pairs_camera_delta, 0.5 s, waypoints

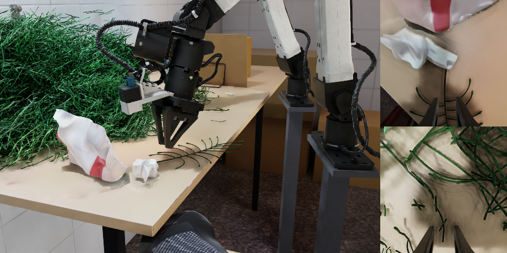R -29 -64 1141, -8 91 41, 86 -14 49, 26. L -46 27 744, -25 96 13, -52 -25 82, 22. Camera 337, 0 -96 -29

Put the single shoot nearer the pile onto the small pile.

R: position x=+1 y=+2 z=+4 rotation rx=+2.6 ry=+0.4 rz=+0.3 grip=-26 | L: position x=+0 y=+0 z=+0 grip=-1
